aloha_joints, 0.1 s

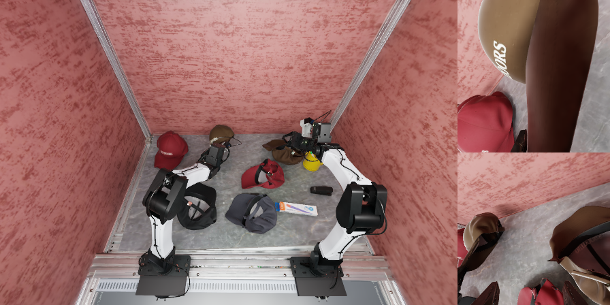R joints -2 101 84 -19 -28 23, 502 -235 239, 72 44 -54, 10 -83 -55, 52. L joints -26 113 71 4 -31 33, 502 148 125, 84 15 -52, -32 -64 -70, 9. Camera -117 60 890, 63 -1 -77, 1 -100 1
[-0.448, 1.966, 1.245, 0.076, -0.539, 0.585, 0.10, -0.031, 1.762, 1.458, -0.337, -0.492, 0.407, 0.58]

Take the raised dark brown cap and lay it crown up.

[-0.483, 2.122, 1.239, 0.383, -0.946, 0.825, 0.00, -0.079, 1.764, 1.470, -0.643, -0.323, 0.673, 0.59]
